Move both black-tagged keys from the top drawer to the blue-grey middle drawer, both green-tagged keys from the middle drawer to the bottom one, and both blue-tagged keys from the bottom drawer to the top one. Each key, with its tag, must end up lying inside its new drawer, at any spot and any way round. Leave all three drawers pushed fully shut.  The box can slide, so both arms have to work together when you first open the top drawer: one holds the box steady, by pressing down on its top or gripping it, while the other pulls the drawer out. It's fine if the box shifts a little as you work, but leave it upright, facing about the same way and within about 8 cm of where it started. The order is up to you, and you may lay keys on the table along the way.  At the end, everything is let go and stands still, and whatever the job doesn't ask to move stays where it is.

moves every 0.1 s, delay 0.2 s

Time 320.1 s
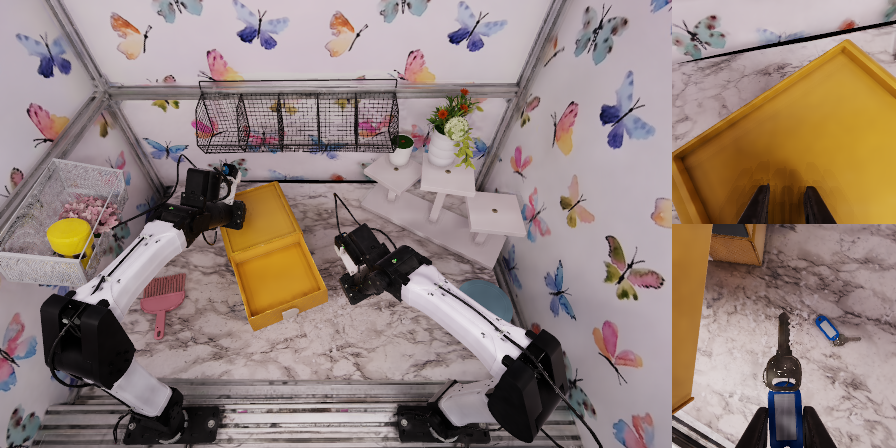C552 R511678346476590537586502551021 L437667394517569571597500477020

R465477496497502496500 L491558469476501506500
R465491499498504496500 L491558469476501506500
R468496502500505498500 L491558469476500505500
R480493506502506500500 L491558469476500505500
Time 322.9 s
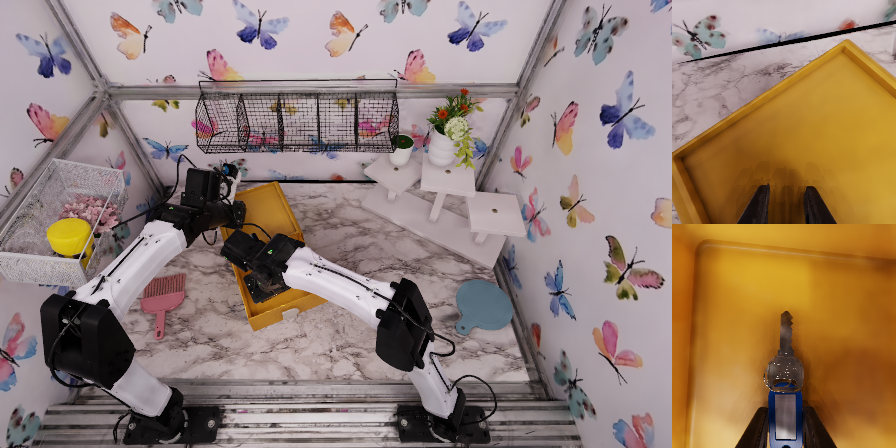C552 R461685347482593532587500549021 L437667394517569571597500477020

R502493507504502502500 L491558469476500505500
R502493507503502501500 L491558469476501506500
R502493507503502501500 L491558469476501506500
R502493507503502501500 L491558469476501506500
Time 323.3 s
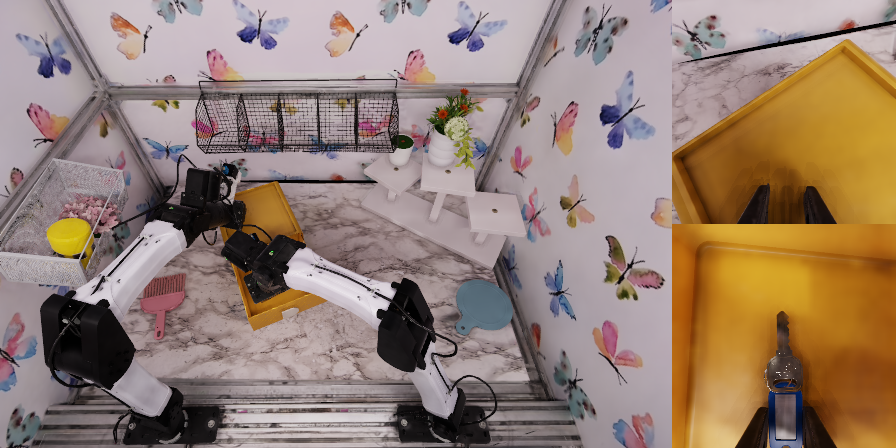C552 R461685347481592533587501549021 L437667394517569571597500477020

R502493506503502501500 L491558469476500505500
R502493506503501501500 L491558469476500505500
R502493506503501501500 L491558469476501506500
R502493507503501501500 L491558469476501506500
R502493507503501501500 L491558469476501506500
R502493506503501501500 L491558469476500505500
R502493507503501501500 L491558469476500505500
R502493506503501501500 L491558469476501506500
R502493506503501501500 L491558469476501506500
R502493507503501501500 L491558469476501506500
R502493507503501501500 L491558469476500505500
R502493506503501501500 L491558469476500505500
R502493506503501501500 L491558469476501506500
R502493507503501501500 L491558469476501506500
R502493507503501501500 L491558469476501506500
R502493506503501501500 L491558469476500505500
R502493507503501501500 L491558469476500505500
R502493506503501501500 L491558469476501506500
R502493506503501501500 L491558469476501506500
R502493507503501501500 L491558469476501506500
R502493507503501501525 L491558469476500505500
R502492506503501501525 L491558469476500505500
R502474506504501502514 L491558469476501506500
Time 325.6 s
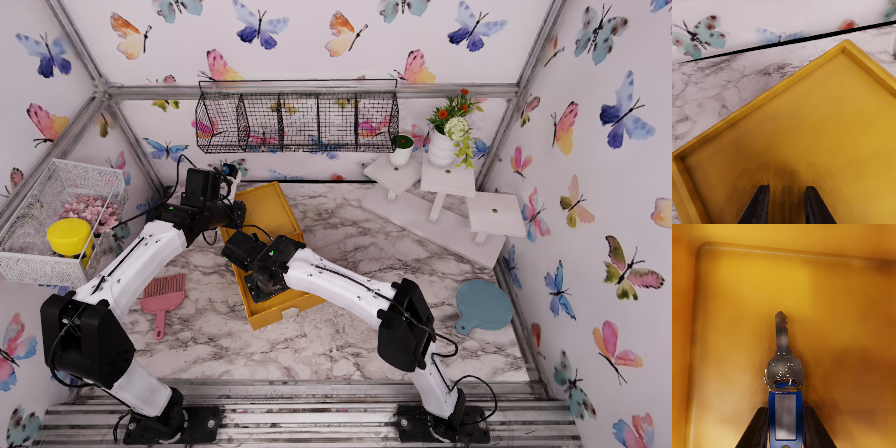C552 R461685347481592533587501549026 L437667394517569571597500477020

R503457506504502503500 L491558469476501506500
R510438510505500504500 L491558469476501506500
R519431513505498504500 L491558469476500505500
R536455516503495499500 L491558469476500505500
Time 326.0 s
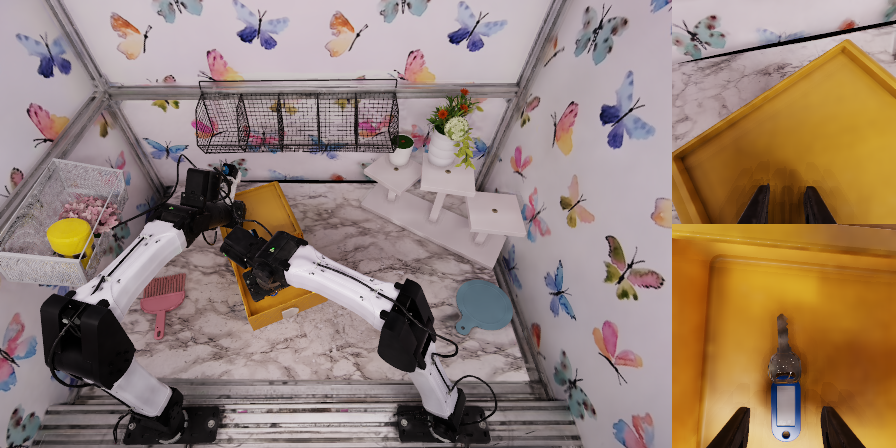C552 R461681347480592533587501549045 L437667394517569571597500477020

R547476519501492496500 L491558469476501506500
R554488520500491496500 L491558469476501506500
R539486514501491499500 L491558469476501506500
R533481513503490502500 L491558469476500505500
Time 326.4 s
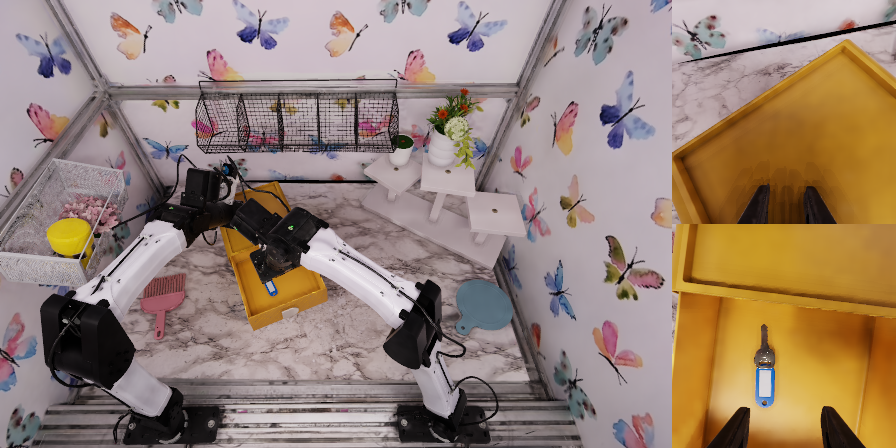C552 R469667352476591535585503552045 L437667394517569571597500477020

R532481515504488503500 L491558469476500505500
R538484517503487503500 L491558469476501506500
R530483517504490503500 L491558469476501506500
R529482518505490504500 L491558469476501506500
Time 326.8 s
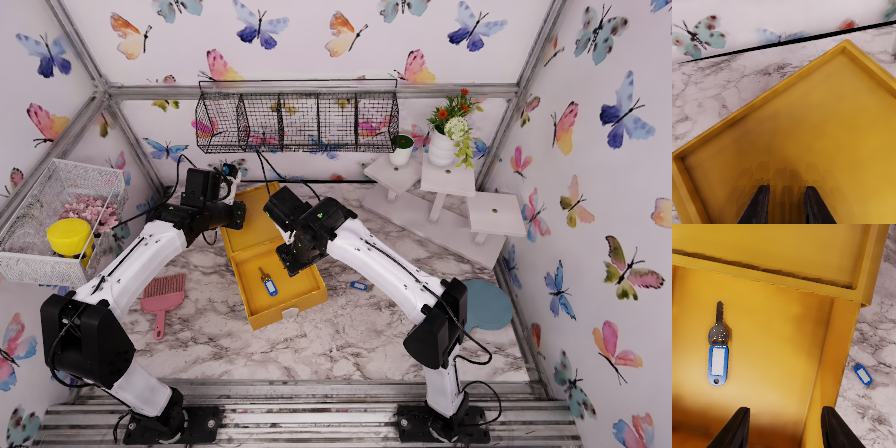C552 R481667355476593530581502558045 L437667394517569571597500477020

R530483517505488503500 L491558469476500505500
R536485518504487503500 L491558469476500505500
R530484516505490503500 L491558469476501506500
R531485515505489503500 L491558469476501506500
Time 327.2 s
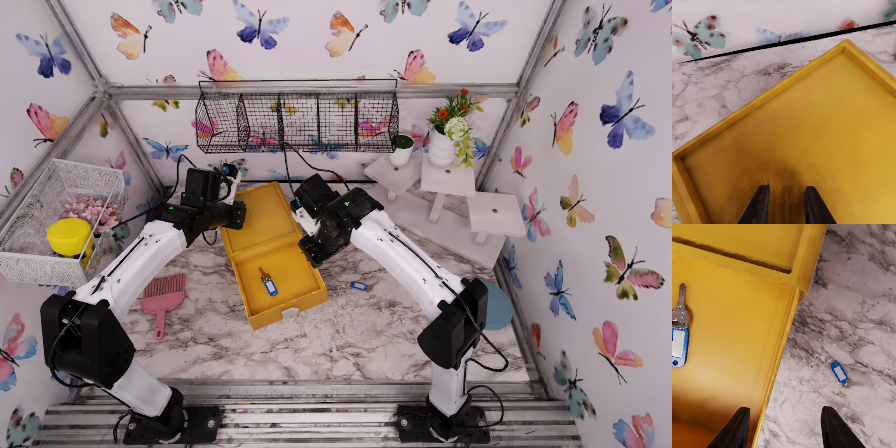C552 R492667360474593527577502564045 L437667394517569571597500477020

R532486513505487502500 L491558469476501506500
R537486515504486502500 L491558469476500505500
R531486513504489502500 L491558469476500505500
R527498508504487502500 L491558469476501506500
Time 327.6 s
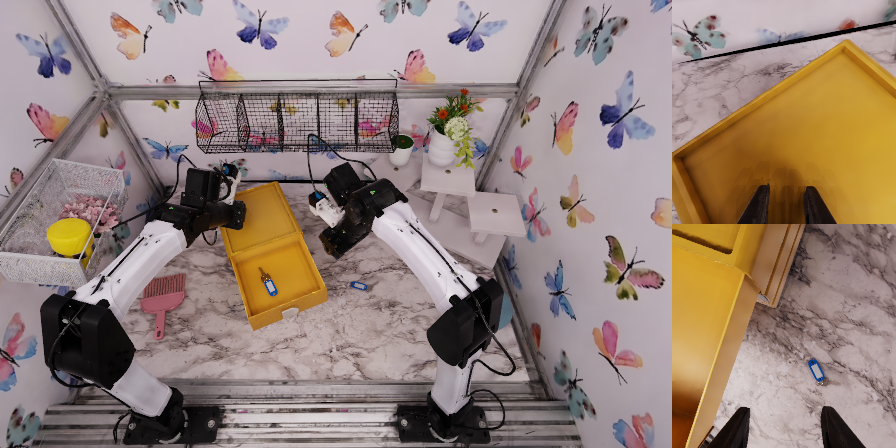C552 R500666365472593526572503569045 L437667394517569571597500477020

R523508505504484502500 L491558469476501506500
R523516506504483502500 L491558469476501506500
R516520510506484503500 L491558469476500505500
R507522510507485504500 L491558469476500505500
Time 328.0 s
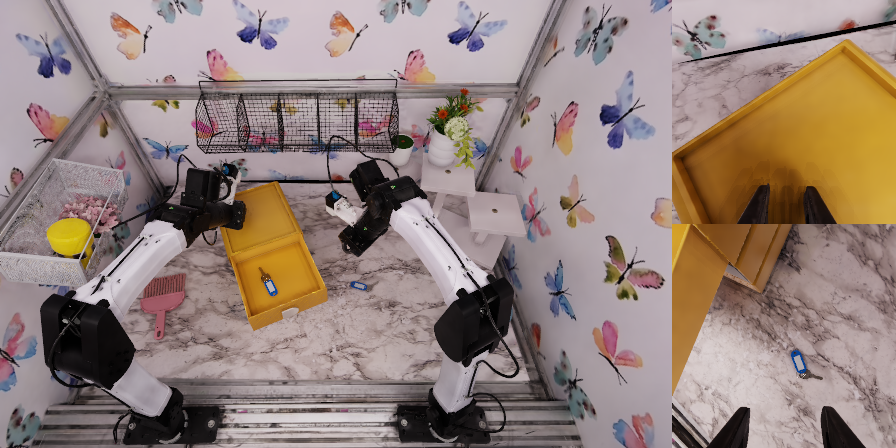C552 R512671368471593520564504576045 L437667394517569571597500477020

R499525508508485505500 L491558469476501506500
R496512508509488505500 L491558469476501506500
R496512510509489505500 L491558469476501506500
R497514512510489505500 L491558469476500505500
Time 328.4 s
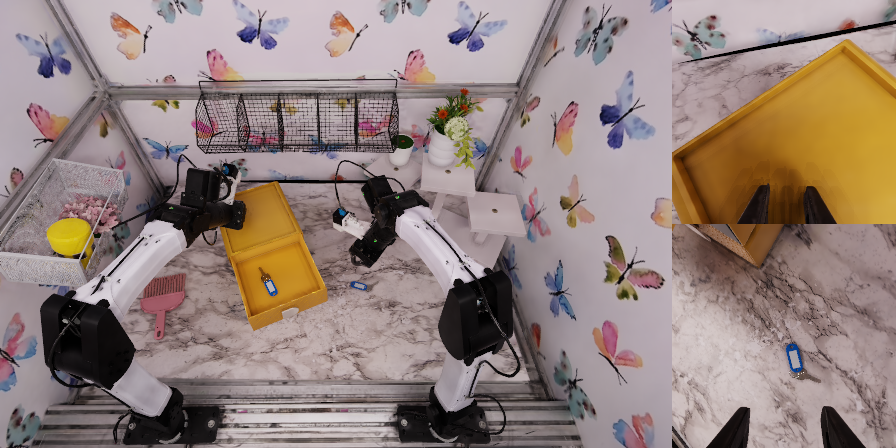C552 R516685368469594513555506584045 L437667394517569571597500477020

R498524510508489505500 L491558469476501505500
R499516510507491505500 L491558469476501506500
R498518512507491505500 L491558469476501506500
R497523513507491505500 L491558469476500505500
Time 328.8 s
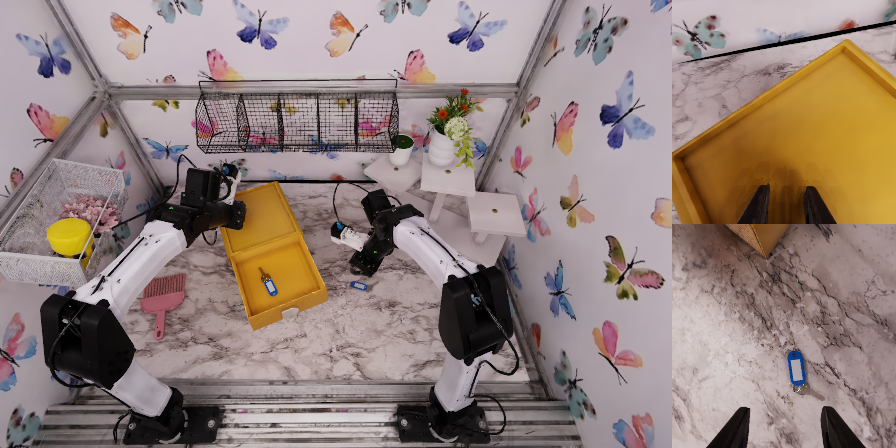C552 R515695367467593512546505589045 L437667394517569571597500477020

R499536510505490504500 L491558469476500505500
R499529510504492503500 L491558469476501506500
R499525511504494503500 L491558469476501506500
R498518513505495504500 L491558469476501506500
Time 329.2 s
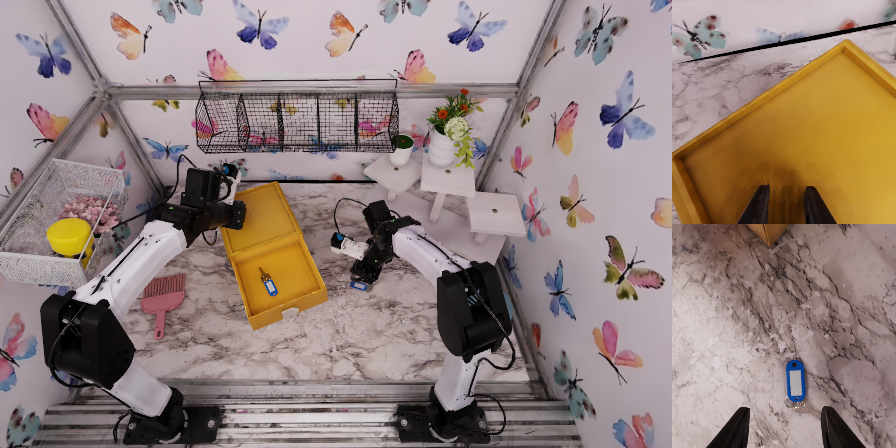C552 R515705367464593511539504592045 L437667394517569571597500477020

R498519511505496503500 L491558469476500505500
R499519509503496503500 L491558469476500505500
R500516509503497503500 L491558469476501506500
R500508509503498503500 L491558469476501506500
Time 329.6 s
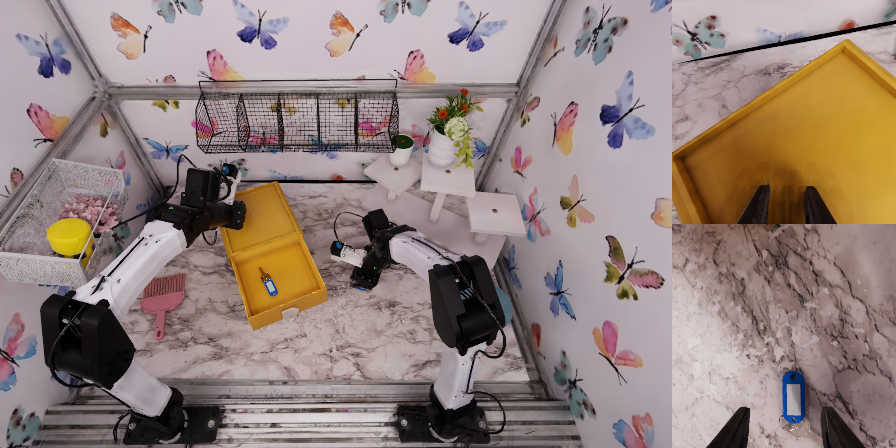C552 R515713368463592511535503594045 L437667394517569571597500477020

R500506508503499503500 L491558469476501506500
R500505508502499503500 L491558469476500505500
R501507506502499502500 L491558469476500505500
R501509506 L491558469476501506500
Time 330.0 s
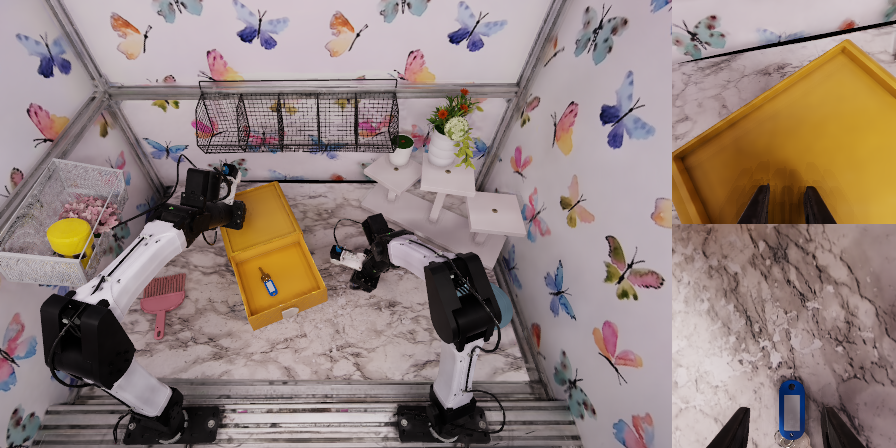C552 R514716369463592511534502594045 L437667394517569571597500477020

R502509505 L491558469476501506500
R501509506 L491558469476501506500
R501505506 L491558469476500505500
R501502506 L491558469476500505500
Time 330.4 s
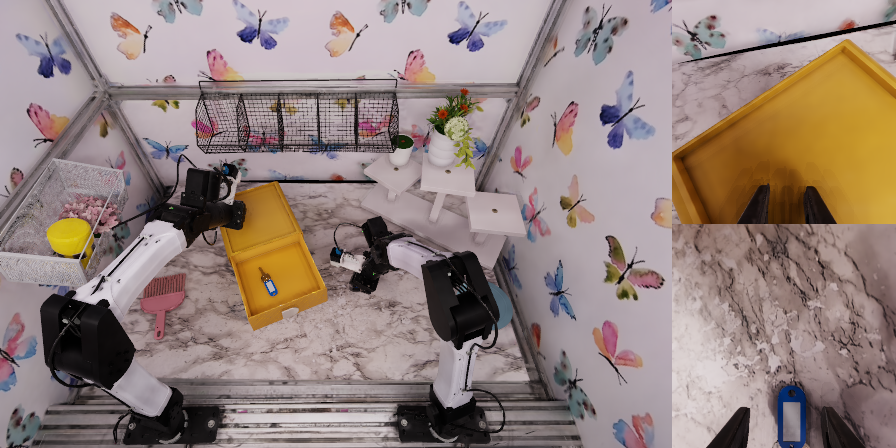C552 R514719369462592512533502594045 L437667394517569571597500477020

R502500505 L491558469476501506500
R502500505 L491558469476501506500
R502500504 L491558469476501506500
R502500504 L491558469476500505500
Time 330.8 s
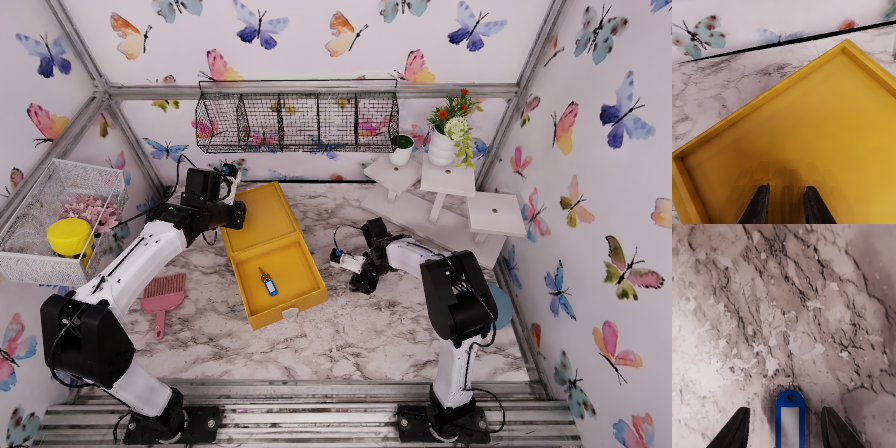C552 R514720369462592512533501594045 L437667394517569571597500477020

R502500504 L491558469476500505500
R502500504 L491558469476501506500
R502500504 L491558469476501506500
R502500504 L491558469476501506500
R502500504 L491558469476501505500
R501499503 L491558469476500505500
R499499502 L491558469476500506500
R498498502 L491558469476501506500
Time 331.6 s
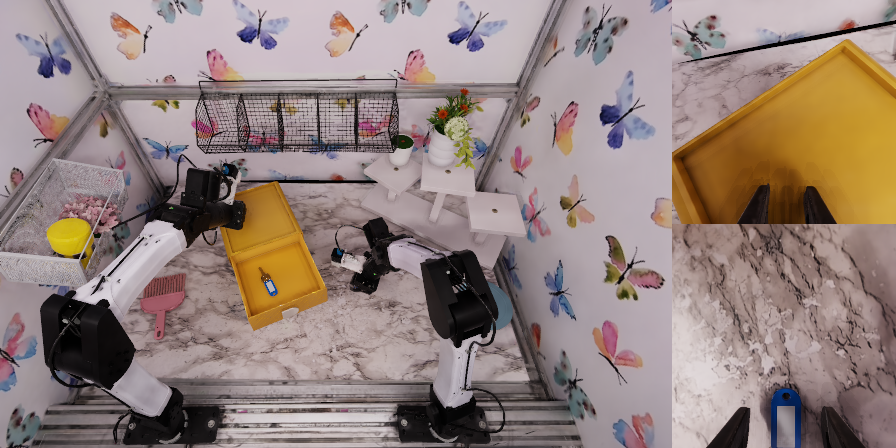C552 R515721370462592512533501594045 L437667394517569571597500477020

R498498502 L491558469476501506500
R499498502 L491558469476501505500
R499498502 L491558469476501505500
R499498502 L491558469476500505500
R499498502 L491558469476500505500
R499498502 L491558469476501506500
R499498502 L491558469476501506500
R499498502 L491558469476501506500
R499498502 L491558469476500505500
R499498502 L491558469476500505500
R500498502 L491558469476501506500
R501506500500500501495 L491558469476501506500
R503515497500500500495 L491558469476501506500
R503517497500500500495 L491558469476500505500
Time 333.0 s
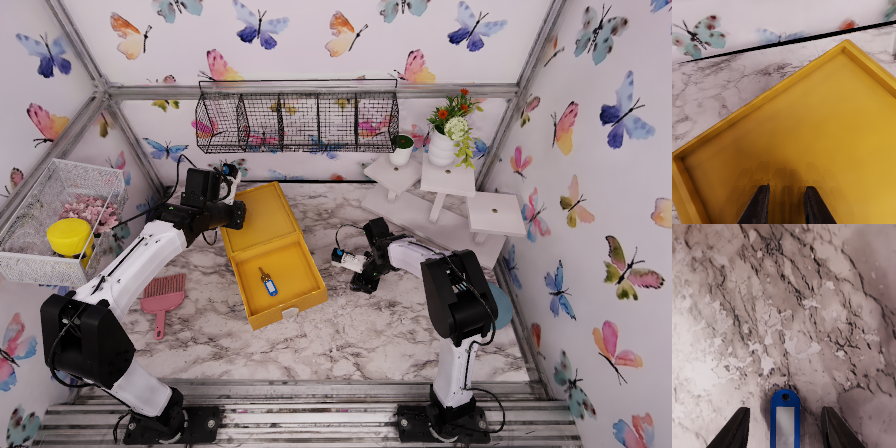C552 R515720370461591512533501594045 L437667394517569571597500477020

R503516495499500500495 L491558469476500505500
R502510496500500500495 L491558469476501506500
R501505497500500500495 L491558469476501506500
R501504495499499500495 L491558469476501506500
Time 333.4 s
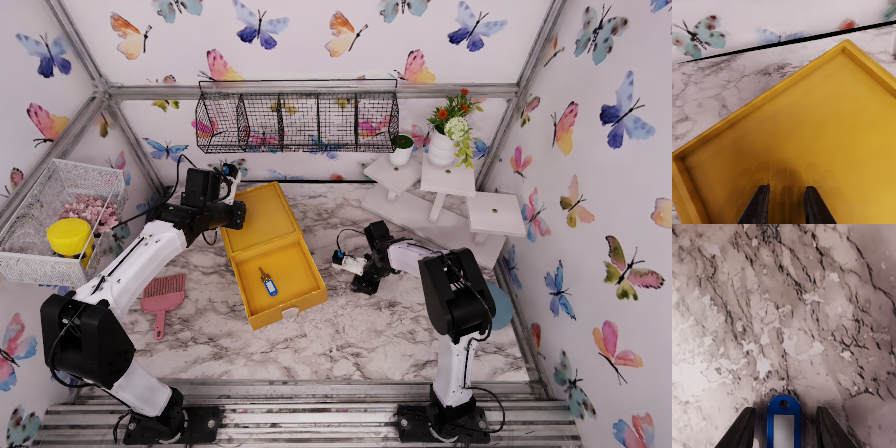C552 R515724370460591513533501594037 L437667394517569571597500477020

R502503495499499499495 L491558469476501505500
R502503494499500499495 L491558469476500505500
R502503495498500499495 L491558469476500505500
R502503494498500499495 L491558469476501506500
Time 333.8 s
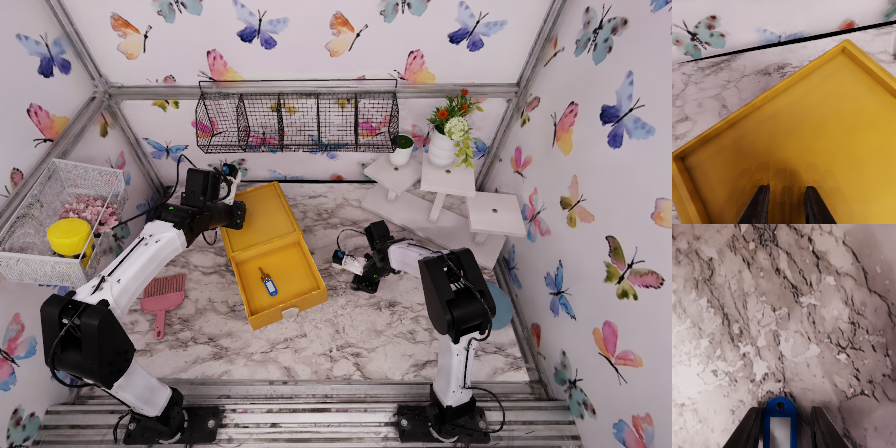C552 R515724371460591513533500595030 L437667394517569571597500477020

R502503495498500499495 L491558469476501506500
R502503495498500499495 L491558469476501506500
R502503494498500499495 L491558469476500505500
R502503495499500499495 L491558469476500505500
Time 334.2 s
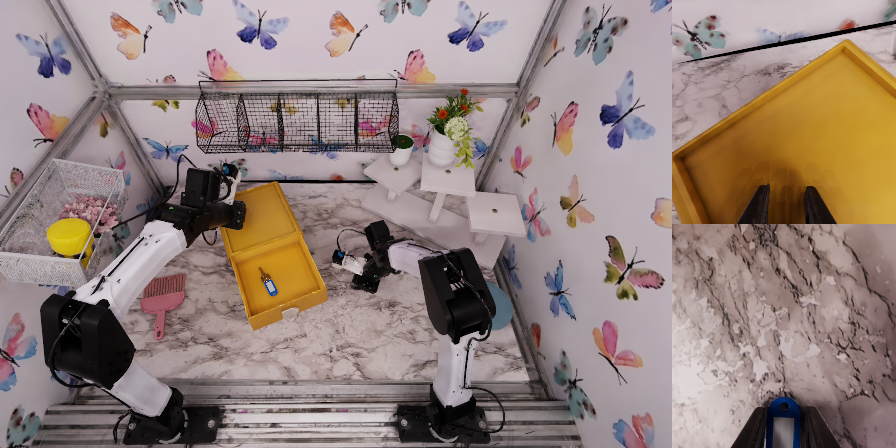C552 R515724371460591513533500595024 L437667394517569571597500477020

R502503495499500499495 L491558469476501506500
R502503495498500499495 L491558469476501506500
R502503495498500499495 L491558469476501506500
R502485495499501499508 L491558469476500505500
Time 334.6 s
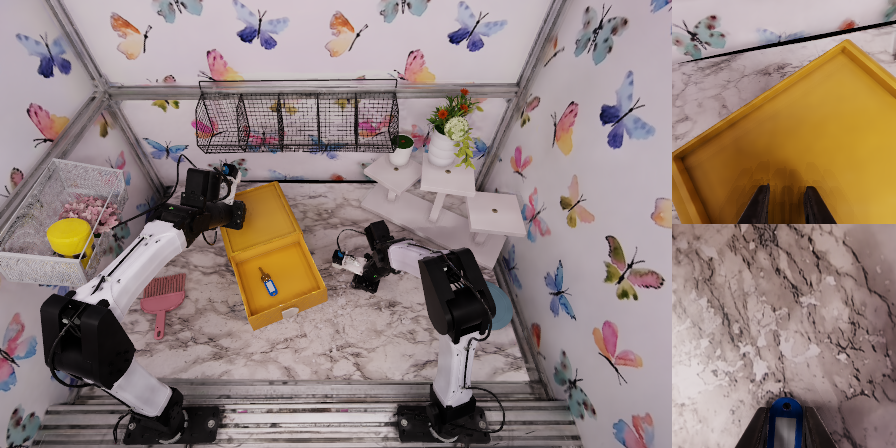C552 R515724371460591513533500595021 L437667394517569571597500477020

R502468495 L491558469476500505500
R502446495499505499500 L491558469476501506500
R501426498501509500500 L491558469476501506500
R502417498501514500500 L491558469476501506500
